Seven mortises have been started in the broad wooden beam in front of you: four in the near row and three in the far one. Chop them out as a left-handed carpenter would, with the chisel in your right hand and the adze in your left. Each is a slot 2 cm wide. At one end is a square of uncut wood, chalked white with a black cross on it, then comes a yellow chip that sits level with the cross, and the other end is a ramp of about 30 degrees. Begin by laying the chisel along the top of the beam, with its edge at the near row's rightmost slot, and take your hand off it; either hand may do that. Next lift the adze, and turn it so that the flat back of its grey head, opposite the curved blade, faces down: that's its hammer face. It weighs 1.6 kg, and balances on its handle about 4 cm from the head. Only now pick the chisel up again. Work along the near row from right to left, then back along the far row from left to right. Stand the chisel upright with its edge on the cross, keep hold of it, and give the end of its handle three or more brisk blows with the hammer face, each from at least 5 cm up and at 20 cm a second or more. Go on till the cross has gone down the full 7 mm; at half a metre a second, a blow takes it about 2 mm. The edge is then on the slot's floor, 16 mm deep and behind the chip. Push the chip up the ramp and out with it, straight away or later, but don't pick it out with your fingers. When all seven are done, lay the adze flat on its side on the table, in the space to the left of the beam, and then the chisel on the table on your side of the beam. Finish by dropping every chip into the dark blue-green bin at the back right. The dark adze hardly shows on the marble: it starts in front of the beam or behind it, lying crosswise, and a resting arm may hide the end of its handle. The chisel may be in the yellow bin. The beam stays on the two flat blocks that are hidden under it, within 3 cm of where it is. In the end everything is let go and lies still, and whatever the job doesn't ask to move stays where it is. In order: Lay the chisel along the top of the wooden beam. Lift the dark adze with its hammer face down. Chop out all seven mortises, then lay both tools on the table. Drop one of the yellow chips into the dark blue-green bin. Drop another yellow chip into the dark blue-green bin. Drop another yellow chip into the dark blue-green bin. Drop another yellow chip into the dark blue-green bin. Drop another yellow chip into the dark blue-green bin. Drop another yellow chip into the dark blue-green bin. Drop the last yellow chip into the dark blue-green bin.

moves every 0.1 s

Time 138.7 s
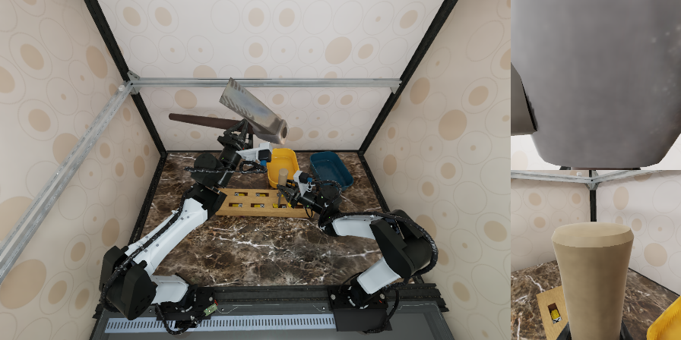C550 R524665370418496557557502582031 L495595373543460581536590525032

R489496496500497501490 L477477483514500496490
R488494495501496501490 L478479484513500496490
R489493497501496501490 L478481485513500496490
R490494497501497501490 L477482486513500497490
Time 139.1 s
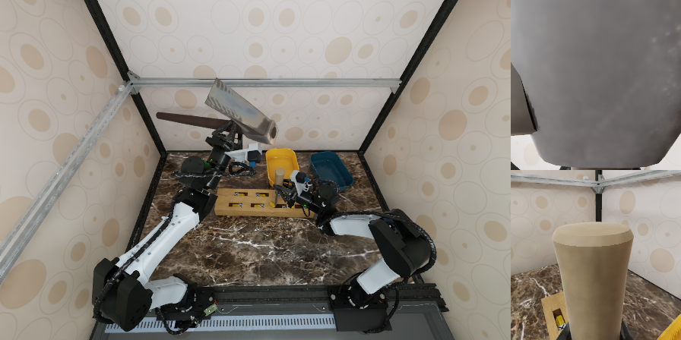C550 R520663369416495555555501584031 L488593371542458581535589528032

R490494497501497501490 L485483488512501496490
R490494496501496501490 L493483489511502496490
R494489495502497502490 L500484491510503495490
R498484494503498503490 L502486492510503496490
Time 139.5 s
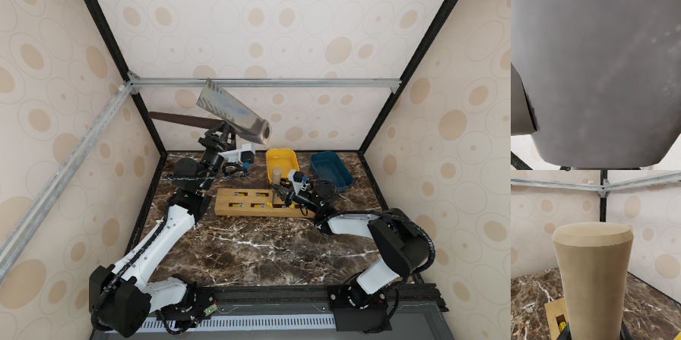C550 R517661368415493552553500585031 L483593370541457581534589531032

R502478490504498503490 L502486492510503496490
R504470488506499504490 L501486493509502495490
R494473493504502504490 L500485493509501495490
R485483498500505502490 L498484493510500495490
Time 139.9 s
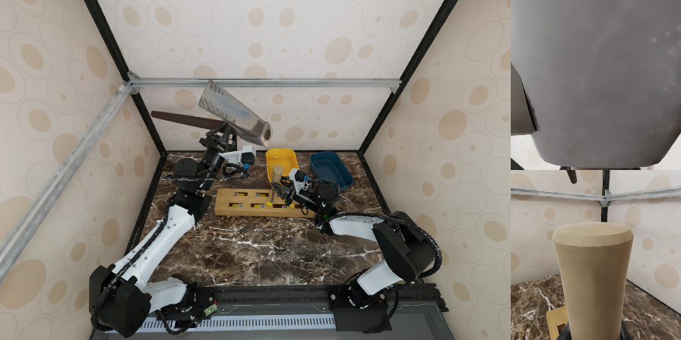C550 R516655366415488552552498585031 L484593370543458580534589529032

R481494504497506500490 L498483493510500495490
R485504509495508498490 L497483493510500495490
R490512513493509497490 L497481492511500495490
R491517513492509496490 L495479491511500494490
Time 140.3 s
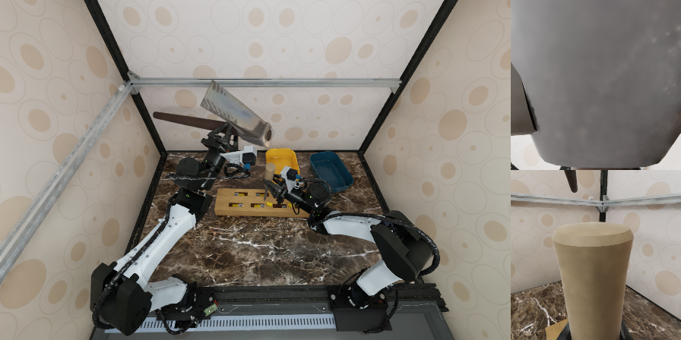C550 R509652367418487556556499583031 L485595372543459580533590528032

R492515510493507497490 L494476488512500494490
R495511509495506497490 L493473485513500494490
R498511507496505498490 L492470484514500493490
R499512506497504498490 L492469483514500493490
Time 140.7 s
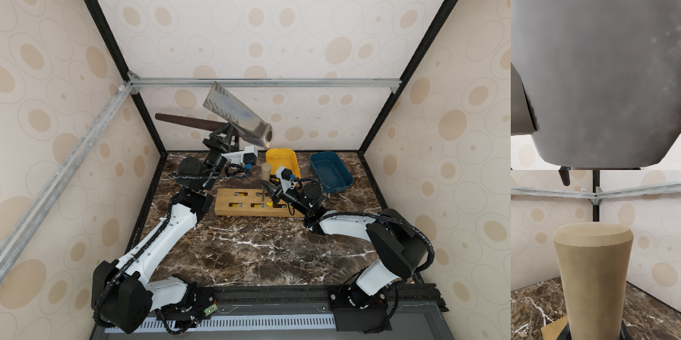C550 R507655368420491560560500580031 L486597372544461581533591526032

R499513504497503498490 L492469483514499493490
R499512503498502499490 L492469483514499493490
R500506501 L491469483514499493490
R501503500 L490469484514499494490
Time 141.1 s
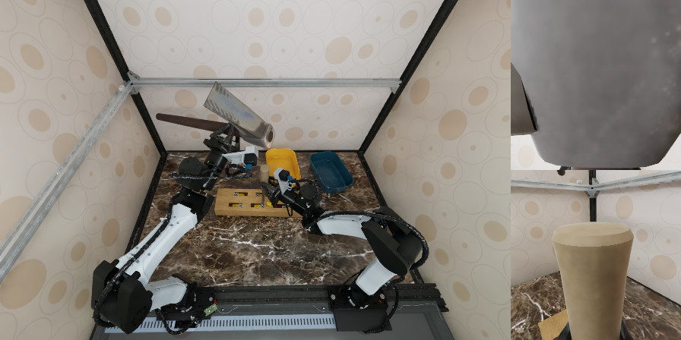C550 R507659369422494562562501579031 L486597372544461581533591526032

L490469484514499494490
L490469484514499494490
L490469484514499494490
L491469484514499494490
L491469484514499494490
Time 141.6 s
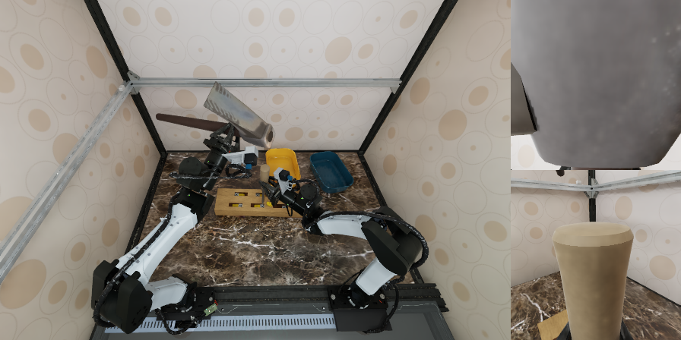C550 R507659370422493562562501578031 L486597372544461581533591526032

L492469484514500494490
L492469484514500494490
L492469483514500494490
R501502499 L492469483514500494490
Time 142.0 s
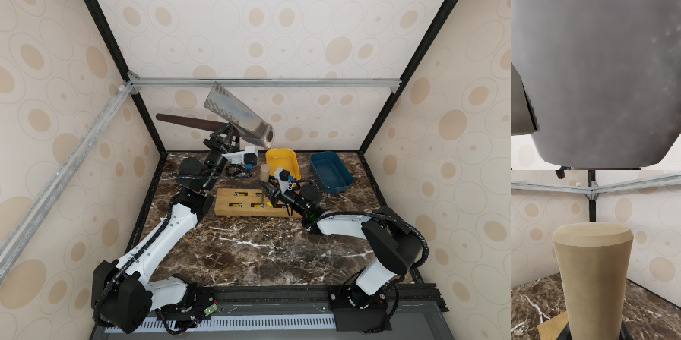C550 R507658370422492562562501578031 L486597372544461581533591526032

R500503499 L492469483514500494490
R500502500 L492470484514500494490
L492470484514500494490
L492470484514500494490
R500503501499500499490 L492470484514500494490
R499506501 L493470483514500494490
R499507501 L493470483514500494490
R499510502498500498490 L493470483514500493490
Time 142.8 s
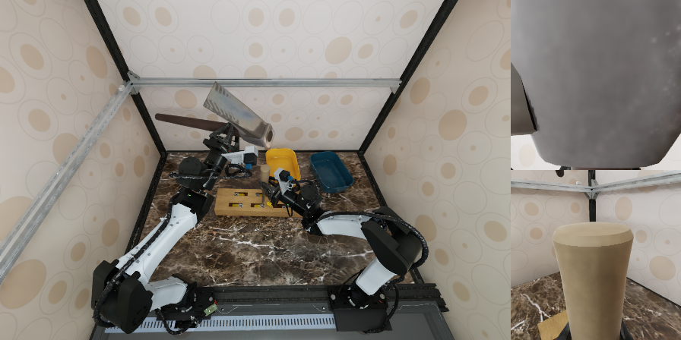C550 R507659369422493562562501578031 L486597372544461581533591526032

R498512502497500498490 L493470483514501493490
R498511502497500498490 L493470483514501493490
R498513503497500497490 L493470483514500493490
R498514503497500497490 L493470483514500493490
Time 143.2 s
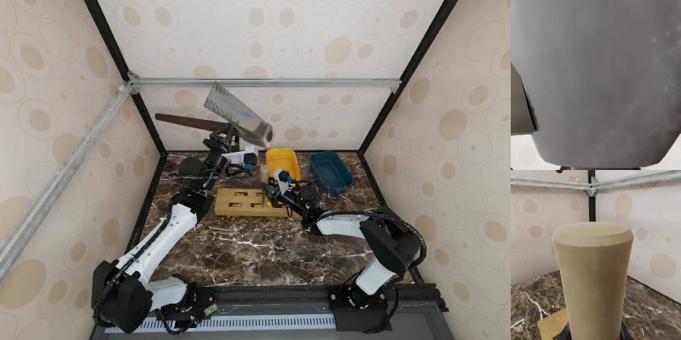C550 R507660370422494562562502578031 L486597372544461581533591526032

R498514503497500497490 L493470484514500493490
R498515503497500497490 L493470484514500493490
R498515503497500497490 L493470484514500493490
R498514502497500497490 L493470484514500493490
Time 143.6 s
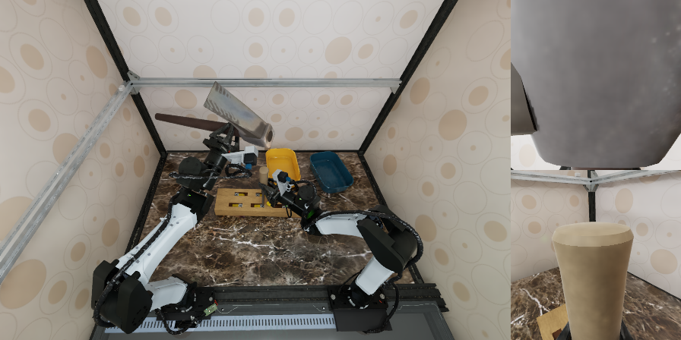C550 R506663370422496562562502578031 L486597372544461581533591526032

R498514502497500497490 L492470484514500493490
R498514502497500497490 L492470484514500493490
R498514502497500497490 L492470484514500493490
R498515502497499497490 L492470484514500493490
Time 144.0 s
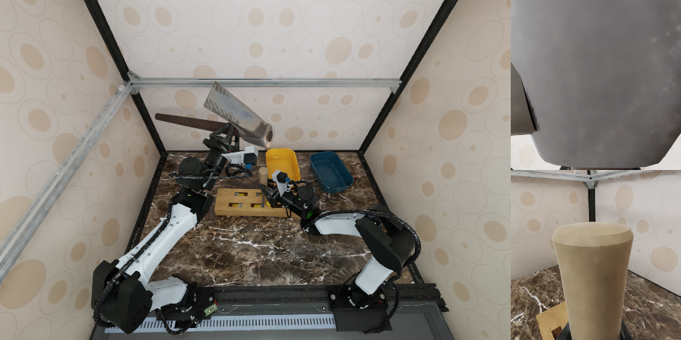C550 R506664370422497562562502578031 L486597372544461581533591526032

R498517503496500497490 L492470484514500493490
R498518503496500497490 L492470484514500493490
R497521503495500496490 L492470484514500493490
R497524503495500495490 L492470484514500493490
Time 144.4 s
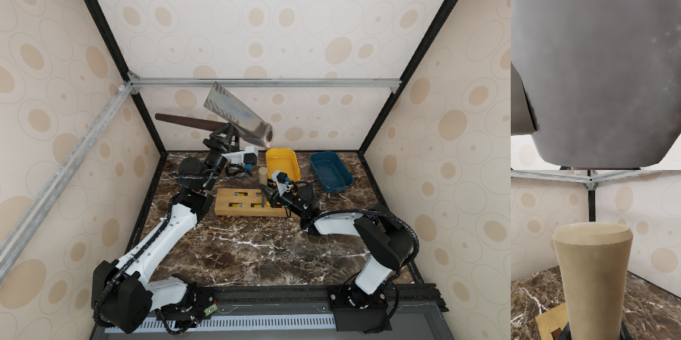C550 R506664370422496562562502578031 L486597372544461581533591526032

R498524503494500495490 L492470484514500493490
R497527503493500494490 L492470484514500494490
R497530504493500494490 L492470484514500494490
R498531504493500494490 L493470484514500494490
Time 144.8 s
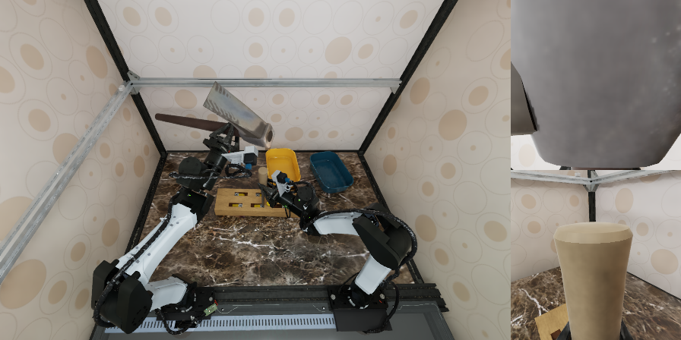C550 R506664371422495562562502578031 L486597372544461581533591526032

R500500500500500500490 L493470483514500494490
L493470484514500494490
L492470484514500494490
L493471484514500494490
L493471484514500494490
L505518507502498505490
L519610536482494526490
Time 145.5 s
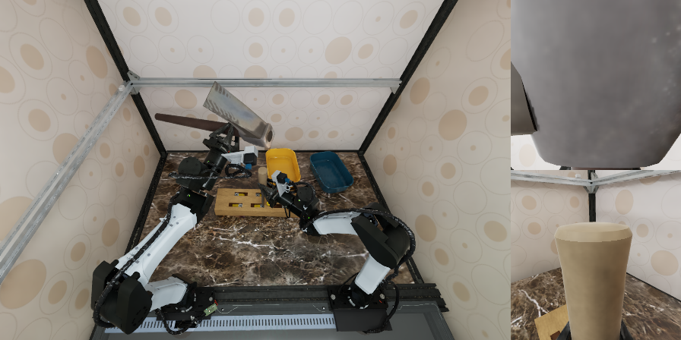C550 R505664371422494562562502578031 L486598372544462581531591526032

L518608535482495525490
L516597532483496521490
L516617532477497524490
L509576518489498516490
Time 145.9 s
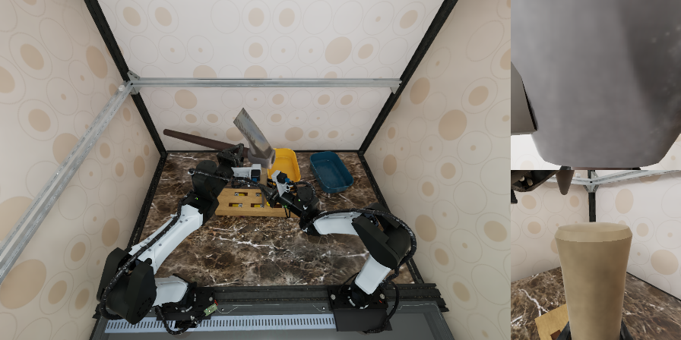C550 R506664371422495562562502578031 L490633381547499588504600499032

L504536508500499508490
L502499503509500500490
L502492502512500501490
L502492502511499501490
